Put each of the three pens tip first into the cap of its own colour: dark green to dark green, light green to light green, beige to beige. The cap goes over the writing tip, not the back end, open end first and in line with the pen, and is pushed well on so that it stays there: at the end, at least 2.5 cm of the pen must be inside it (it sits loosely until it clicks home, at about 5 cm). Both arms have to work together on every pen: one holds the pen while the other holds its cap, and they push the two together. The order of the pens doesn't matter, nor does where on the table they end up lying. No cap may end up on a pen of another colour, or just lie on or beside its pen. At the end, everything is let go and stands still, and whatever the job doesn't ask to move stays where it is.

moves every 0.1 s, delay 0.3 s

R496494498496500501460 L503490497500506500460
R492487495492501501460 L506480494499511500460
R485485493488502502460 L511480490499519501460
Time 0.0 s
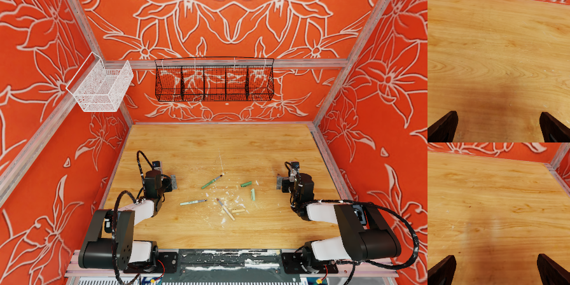C550 R591710374508547588600492496092 L440709370494558581599493512093

R479486492486503502480 L515483488500524502479
R478498486481504502489 L519492486498529503490
R481507481478505501500 L522498483497531503500
R483506479478506501500 L524497482498532502500
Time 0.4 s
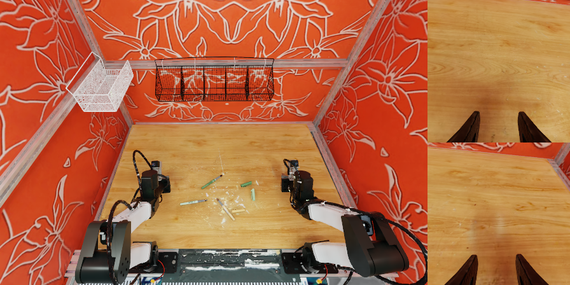C550 R586706373506553584600493498034 L441705367504559581600492501034

R483502480479506501500 L525493483500533502500
R483501480479506501500 L525491483501533502500
R482503480479506501500 L525489483502533502500
R482505479478506500500 L525490482502533502500
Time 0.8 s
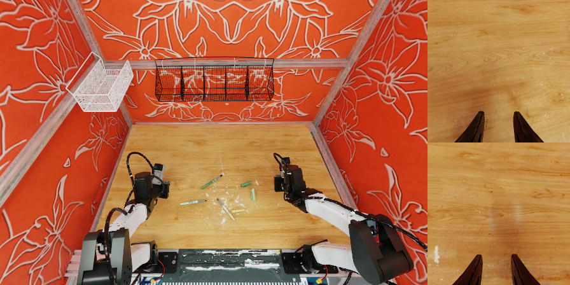C550 R578707367505570571600495498033 L446707361524563574597493475034

R482505478478505500500 L525491481502534502500
R482502478478505500500 L524492480502534501500
R481501477479504500500 L524494478501533501500
R479502476478504501500 L523496476501533500500
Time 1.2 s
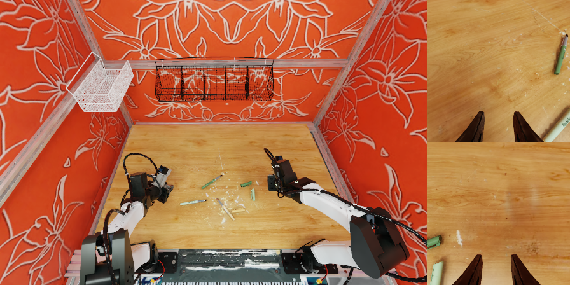C550 R570708363505583556600496497033 L451706356542565564586494449034

R479502475478503501500 L524496475501533500500
R479502475477503501500 L523496475500532500500
R478501474477502502500 L523495474500532500500
R477501474477502502500 L523494473500532499500
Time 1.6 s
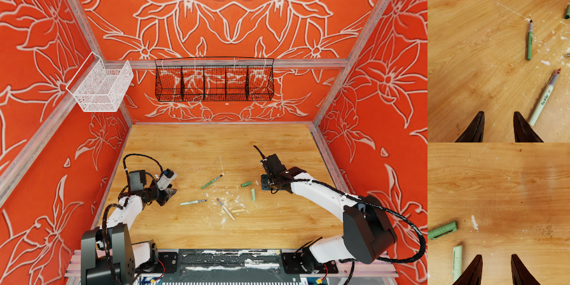C550 R563708358505592540600497495033 L457706351557566549567497426034

R477501472477502501500 L524495471500532499500
R481503474478501501500 L522498473500531498500
R485505476479501501500 L520501475500529497500
R492508484485502500500 L515504482500521496500
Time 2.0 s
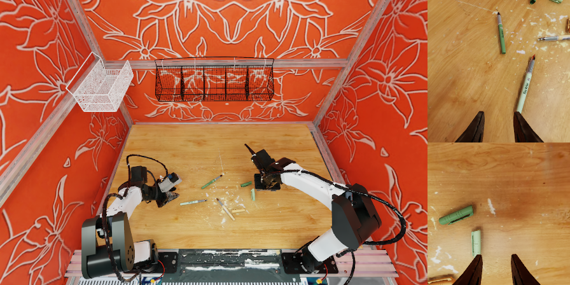C550 R555709354502598521600499494033 L461706346565569531544499410034

R495508492492502499500 L512504487500514495500
R497507497497501499500 L510502491501508494500
R497505501 L510502493500506493500
R497506502500500499500 L510502494500504493500
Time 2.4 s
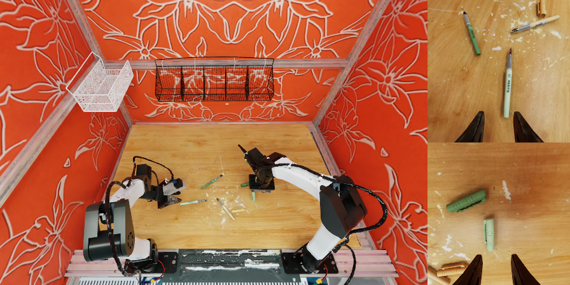C550 R551711351501600508600499492033 L464709342569570517524500403034

R498507502500501499500 L510504493499504493500
R498507503 L509504492498503493500
R499508502500501498500 L509504493498503493500
R501508500 L509502492498503494500
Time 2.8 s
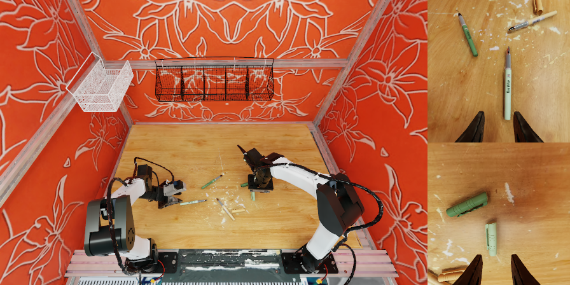C550 R550712352500600510600501491033 L464710343570569517521503402034

R502505498499500497500 L509500491498502494500
R503504496499500497500 L508498491498502494500
R504504495498500496500 L508498491497502494500
R504504494498500496500 L508497491497502494500
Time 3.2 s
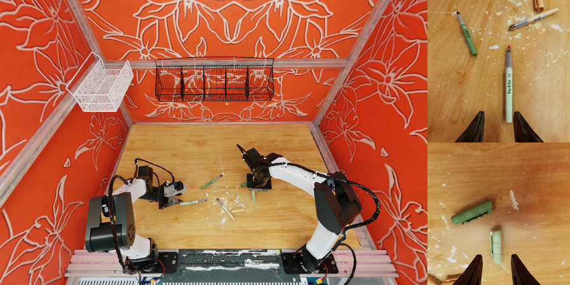C550 R549714354499599511600502491033 L464712343571568517521504402034

R505504494498499496500 L508497491497502494500
R505504494498499496500 L508497491497502494500
R505504493498499496500 L508497491497502494500
R505504493497499496500 L508497491496502494500
R505504493497499496500 L507498491496502495500
R505504493497499496500 L505499492497502497500
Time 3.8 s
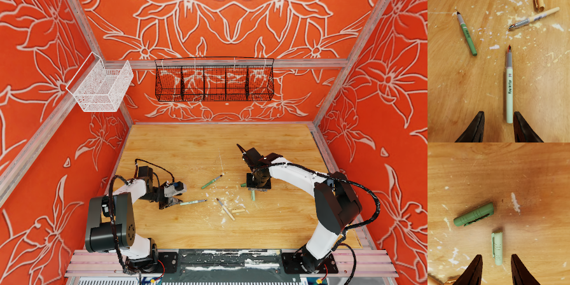C550 R548714355498599512599503490033 L465712343572568518521504402034

R505504493497500496500 L504499493497501498500
R505504493497499496500 L504499494497501498500
R505504493497499496500 L504499494497501498500
R505504493497499496500 L503499494497501498500
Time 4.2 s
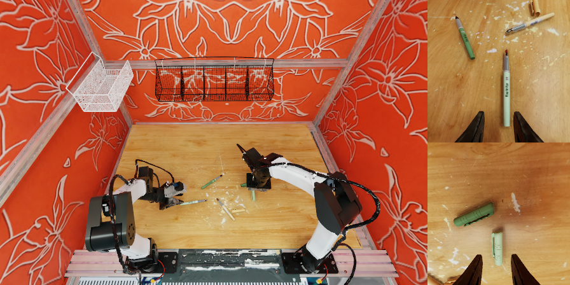C550 R548714355498599512599503490033 L465711343573566516520503402034

R505503493497500496500 L503499494497501498500
R505503493498500496500 L503499495498501498500
R504502494498500497500 L503499495498501498500
R503502495 L503499495498501498500
R504502495 L503499495498501498500
R504502496 L503499495497500498500
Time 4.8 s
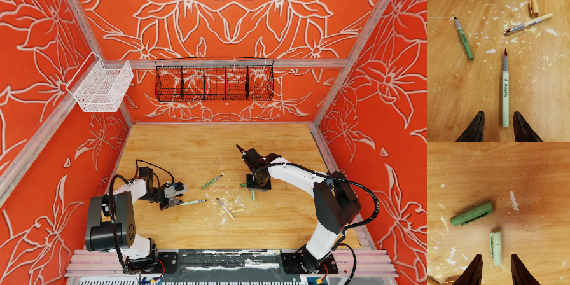C550 R549714354500599511600501491033 L466711342574566516519502402034

R504502495 L503499495497500498500
R504502495 L502500495
R503502495 L502500496
R504502495 L502500496
R504502495 L502500496
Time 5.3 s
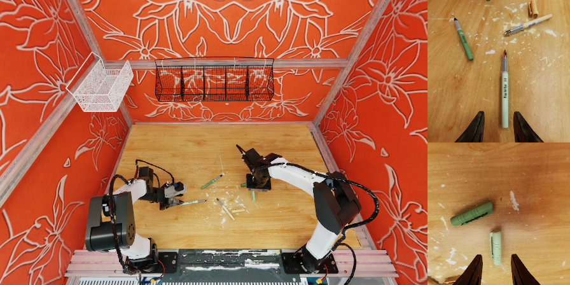C550 R549714354500599511600501491033 L466711342574565516519502402034

R504502496 L502500496
R503502495 L502500496
R504502496 L502500496
R504502496 L501500497
R504502495 L500501498
R504502495
R504502496
R504502496
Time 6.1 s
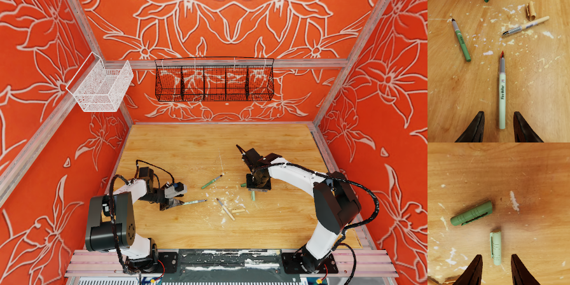C550 R549714354500599511600501491033 L466711341575565515519500402034

R502509496 L500507499
R501514497 L501512498500501500500
R501518498 L501515499
R500517499 L500513502
R499511501 L500507504503501500500
R499508501 L500506505504501500500
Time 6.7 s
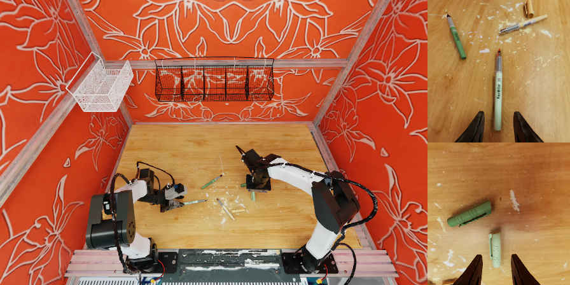C550 R549717353501600510600500491033 L467714339575565512519497402034

R499508501 L500506505504501500500
R500510499500499499500 L500508503503501501500
R501512498 L500509503503501501500
R501511498 L500508504503501501500
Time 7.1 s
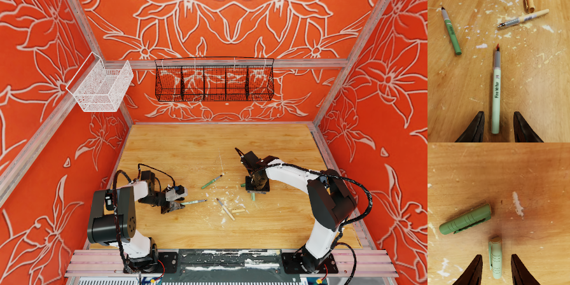C550 R548720354501599510600500491033 L467717339575564512519497402034

R501508499 L499505504503501501500
R500505500 L499502505504501501500
R501503499 L499501504503501501500
R501503498 L499501503503501501500
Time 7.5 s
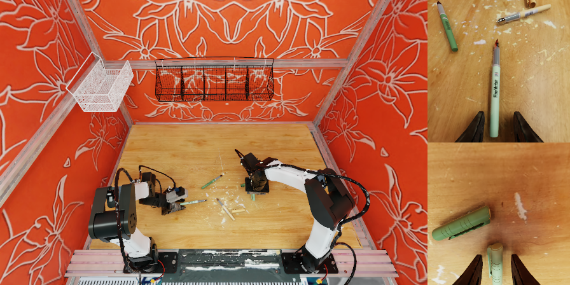C550 R548722354501600510600500491033 L467719339576564512518496402034

R501503498 L499501503
R502503498 L499501503
R502502497 L499501503
R502503497 L499501503
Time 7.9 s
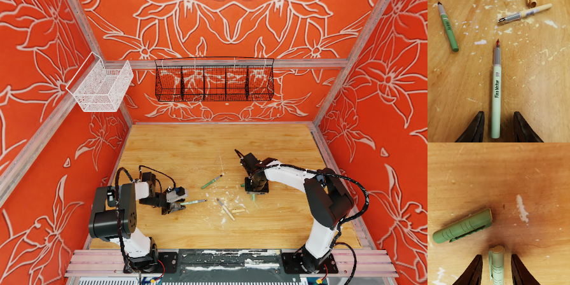C550 R548722354500599510600500491033 L467719340576564512518498402034

R502503497 L499501503
R502503497 L499501502
R502502498 L499501502
R502502498
R501502498
R501502498
R501502498499500499467 L499500500500500501467
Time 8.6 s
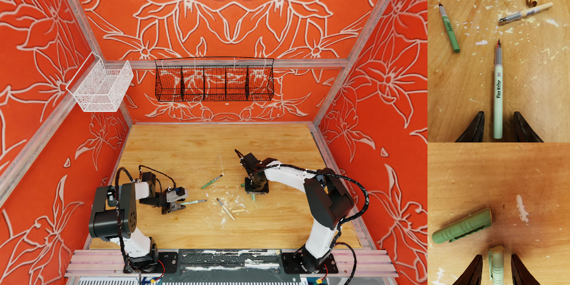C550 R548722354501599510600500491033 L467719340576564513517499402034

R502502498499500499467 L499500500500500501467
R502502498499500499485 L499501500500500501488
R501502498499500499485 L499501500500500501493
R501502498499500499485 L499501500500500501493
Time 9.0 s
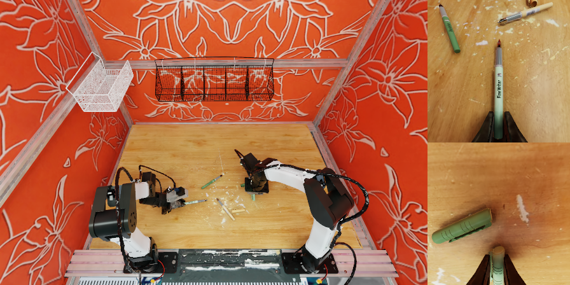C550 R548723354501599510600500491015 L467719340576564513517499402009

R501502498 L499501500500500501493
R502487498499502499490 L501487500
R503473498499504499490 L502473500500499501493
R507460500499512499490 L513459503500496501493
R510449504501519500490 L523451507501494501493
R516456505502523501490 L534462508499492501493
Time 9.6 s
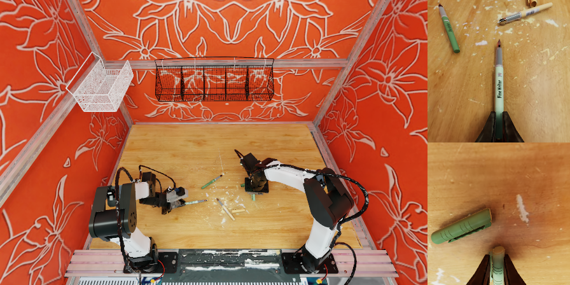C550 R549722353502600508599499490015 L467718339576564512517499401009

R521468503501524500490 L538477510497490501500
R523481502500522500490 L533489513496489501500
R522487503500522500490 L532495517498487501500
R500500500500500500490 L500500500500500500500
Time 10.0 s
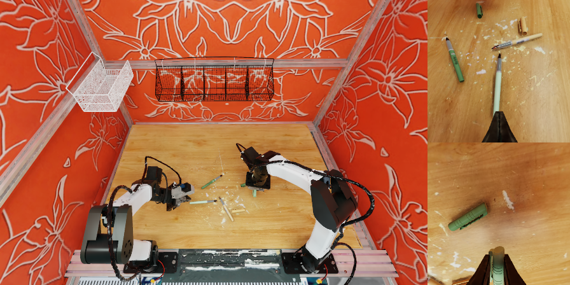C550 R550712355503600509596500473015 L478705339576564513516502401000

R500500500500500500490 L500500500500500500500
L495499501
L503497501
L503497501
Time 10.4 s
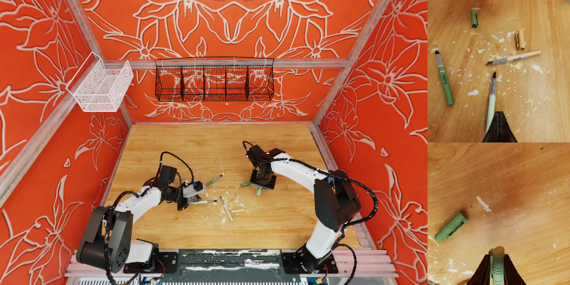C550 R554712354505600506593498463016 L483706339575565513519498402000

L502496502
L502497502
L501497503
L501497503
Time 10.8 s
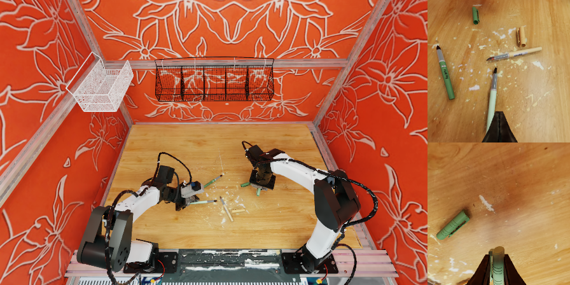C550 R554712354505600506593498463016 L484706339575565512518497402000

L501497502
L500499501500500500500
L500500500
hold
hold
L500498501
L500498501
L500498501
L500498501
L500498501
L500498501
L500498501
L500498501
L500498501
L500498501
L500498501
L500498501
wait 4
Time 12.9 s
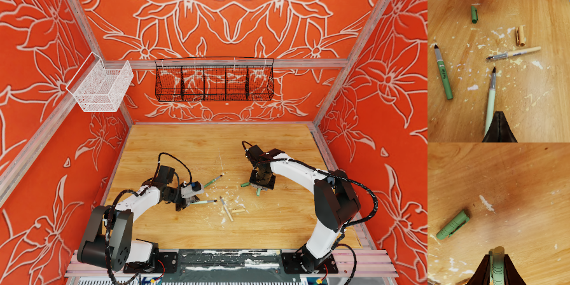C550 R554712354505600506593498463016 L484707338575565511518497402000

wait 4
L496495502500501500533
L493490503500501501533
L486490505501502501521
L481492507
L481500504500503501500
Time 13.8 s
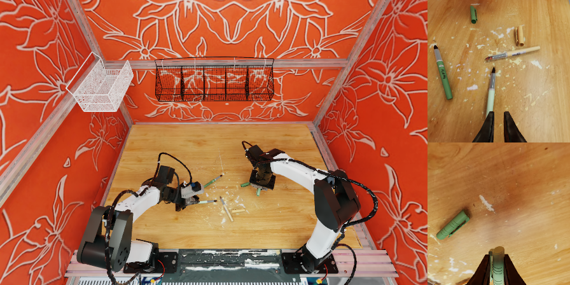C550 R554712354505600506593498463016 L483706338575566511517497401032

L485507501498504501500
L493512498498505500500
L498513498499504499500
L501511499500503498500
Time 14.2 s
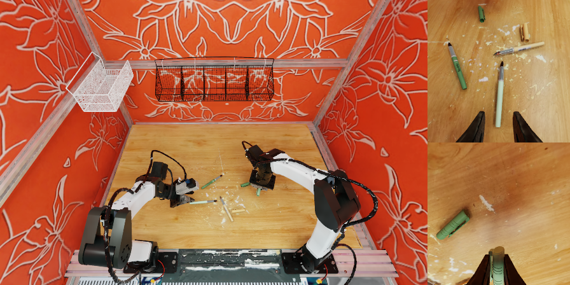C550 R554712354505600506593498463016 L477704341574567512516500401033

L502512500499502497500
L502514499499501497500
L501515498498501497500
L501513498
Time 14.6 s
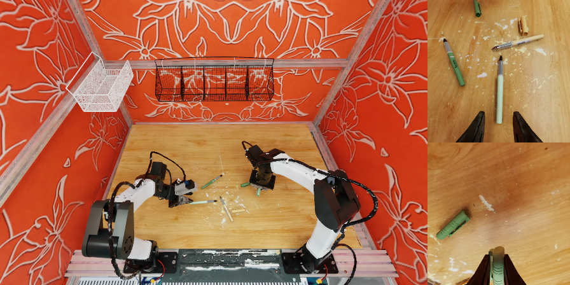C550 R554712354505600506593498463016 L477706341574566510513501401033

L501510499
L501508498
L500506497
L500506496497500499500
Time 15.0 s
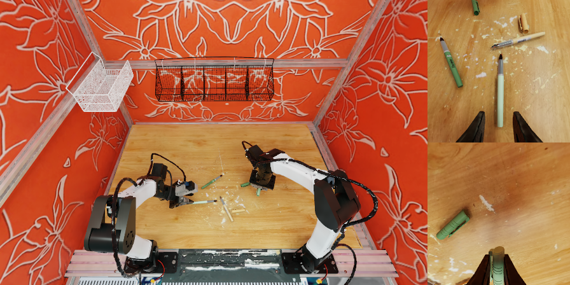C550 R554712354505600506593498463016 L477709342575566509512501401033

L500506496497500499500
L500506496497500499500
L500506496497500499500
L500506496497500499500
L500506496497500499500
L500506496496499499500
L500506496497499499500
L500504497
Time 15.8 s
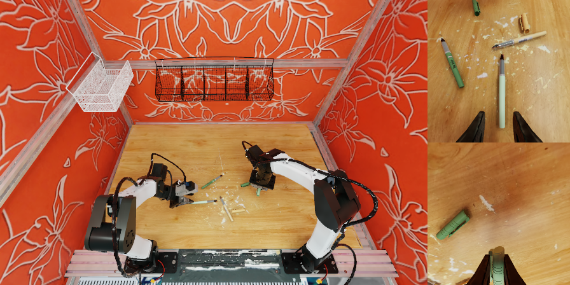C550 R554712354505600506593498463016 L477709342575565510511502401033

L500502498
hold
hold
L500508499
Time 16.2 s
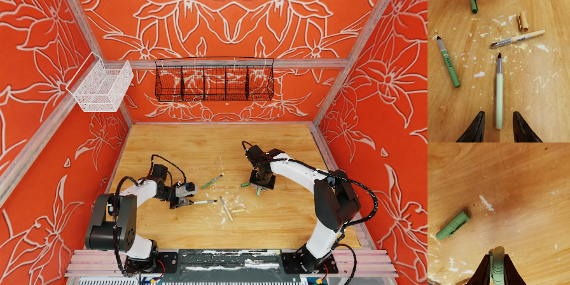C550 R554712354505600506593498463016 L477710341575565509511501401033

L500514499
L500517499
L500516501
L500509502
L500507503
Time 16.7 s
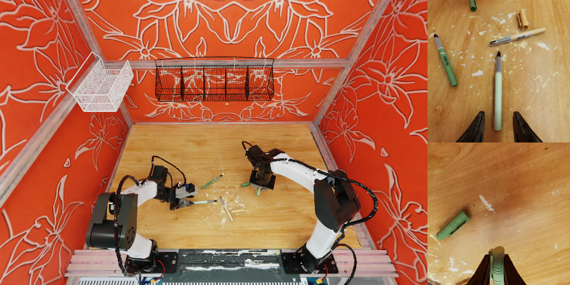C550 R554712354505600506593498463016 L477714340575565508511499401033

L500507502
L500510501
L500511500
L500510500
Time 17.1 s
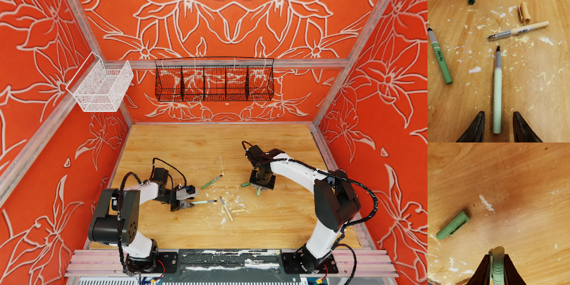C550 R554712354505600506593498463016 L478716341576565509511501401033

L500506501
L500503501
L500502501
hold
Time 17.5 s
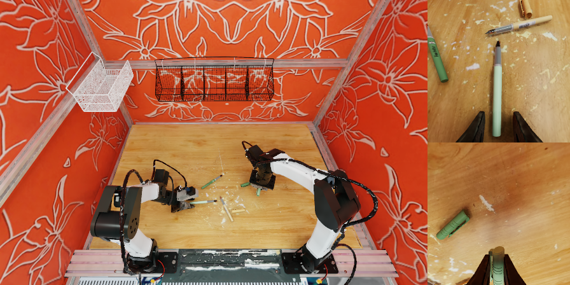C550 R554712354505600506593498463016 L478719341576565509511500401033

L500502499
L500502499
L500502499
L500502499
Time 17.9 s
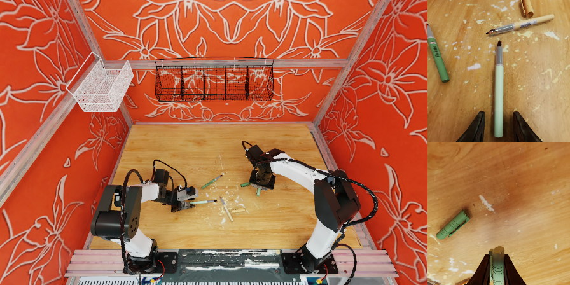C550 R554712354505600506593498463016 L478719341576565509511501401033

L500502499
L500502499
L500502499
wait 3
L499501499499500500468
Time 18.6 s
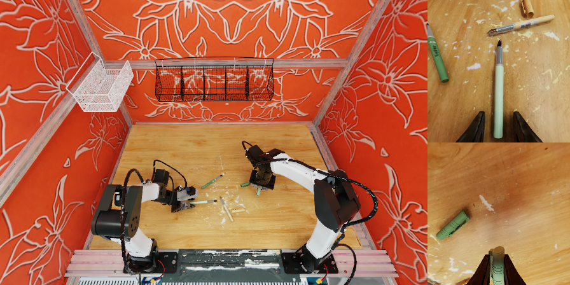C550 R554712354505600506593498463016 L478719341576565509511500401033

L499501499499500500468
L499501499499500500488
L499501499500500501493
L499501499500500501493
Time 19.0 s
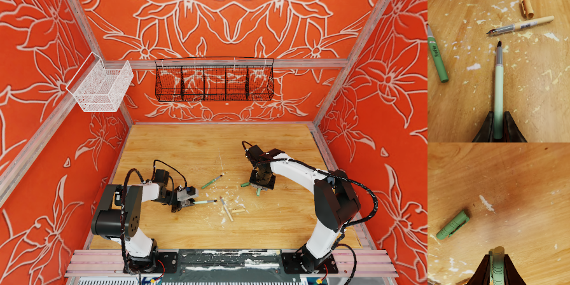C550 R554712354505600506593498463016 L478719341576564509512500401009

L499501499500500501493
R502493502500505500490 L501487500500499501493
R504486503500510500490 L503473500500498501493
R506486506500515501490 L513463503501493501493
R507488510501519501490 L522458507502489501493
R508493510501518501490 L526464508501488502493
R507495509501518501490 L529477511500485502493
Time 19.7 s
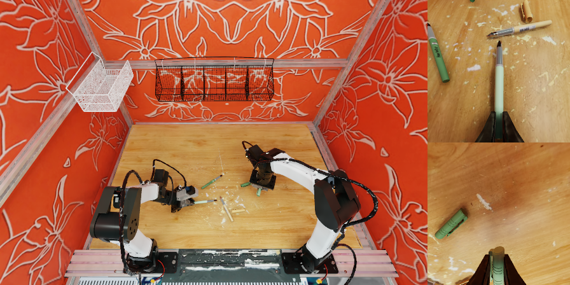C550 R554710354505600505591497459016 L478715340577564510514498401009

R506497510501517501490 L533487514499483503493
R506498511501518501490 L538491516501482503493
R504499509501514500490 L526491518503484502493
R504500509500514500490 L527490523505482501493
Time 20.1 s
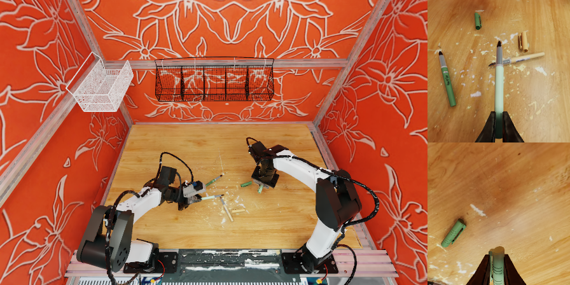C550 R557709356506600505583498444016 L490706340576564514521497402009

R505501509500515500490 L531491524506481501493
R507502511500517500490 L540492523507481501493
R506503509499514500490 L530491523507484500493
R505504509499514499490 L530486529508482499493
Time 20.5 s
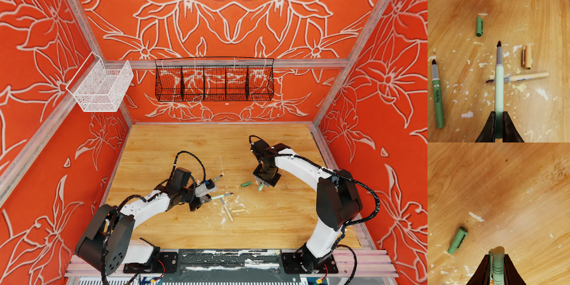C550 R558708358505600505575500434016 L500706340572567520531496405009

R505504509499515499490 L537479533510481497493
R506504510500516499490 L547477532511481497493
R506503509500513499490 L537477528511484496493
R506506508499514499490 L531480528511483496493
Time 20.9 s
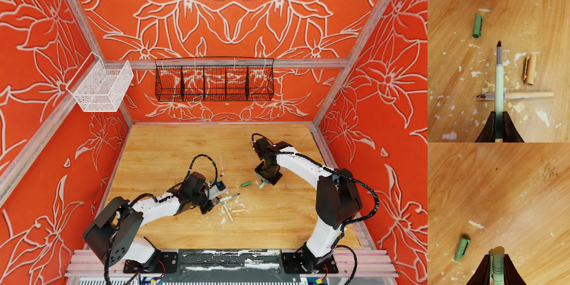C550 R560708359505600505566500425016 L509710341566571526541495409009

R505508509499514499490 L528482527510482496493
R505509508499514499490 L529483526510483496493
R503511508500511499490 L526484519509489495493
R500512508501507498490 L519484516509494493493
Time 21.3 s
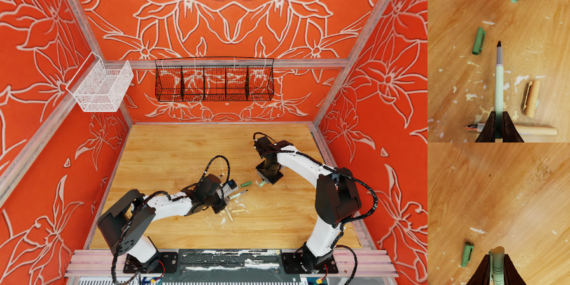C550 R561708361506600504556500417016 L519711343561571534551498414009

R499514508501505498490 L515484513508497493493
R499515507501503497490 L514485511508499493493
R500515506500502497490 L513487508507500494493
R500516504500502497490 L513490505507500494493
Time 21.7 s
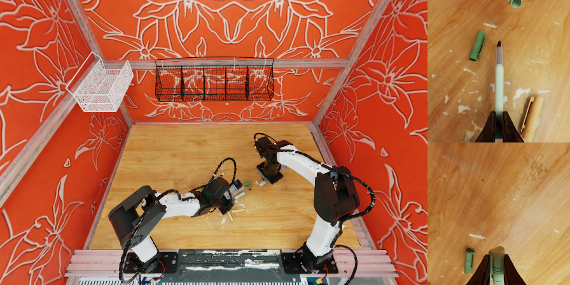C550 R562710361506600503550500413016 L523713343560571537554498416009

R500517503499502496490 L513492503506501495493
R500517502499501496490 L512493501505502495493
R500515501499501497490 L511490504506501495493
R500512500499501497490 L509488505506500495493
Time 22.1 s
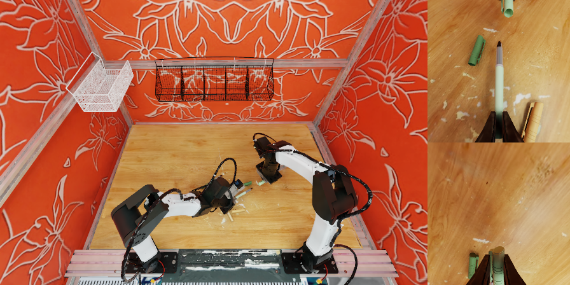C550 R561711363507600505549501413016 L525713343562570537553497415009

R500511499499501497490 L509487507506499496493
R501511499499501497490 L508487507506499496493
R500511498499500497490 L508487507506499496493
R500511498498500497490 L508487507506499496493
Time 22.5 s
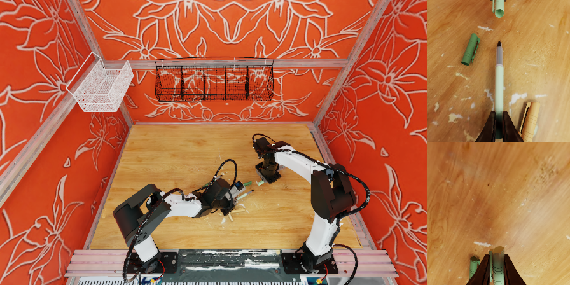C550 R561712364507600505548501413016 L525714342563569535552496415009

R500510498498500497490 L508487507507499496493
R501509499498500497490 L508487507507499496493
R501510499 L507488507506499497493
R500509499 L507488507506499497493
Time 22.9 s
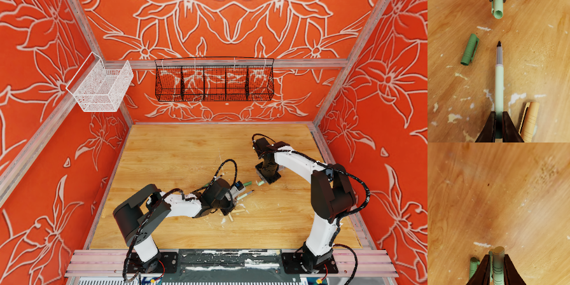C550 R561713364507600505549501413016 L526714342563569535552496414009

R500509499 L507488507506499497493
R500509499 L507488507506499497493
R500509500 L507488507506499497493
R500509500 L507488507506499497493
R500509500 L507488507506499497493
R500509500 L505490507505498498493
R500509500 L504492506504499498493
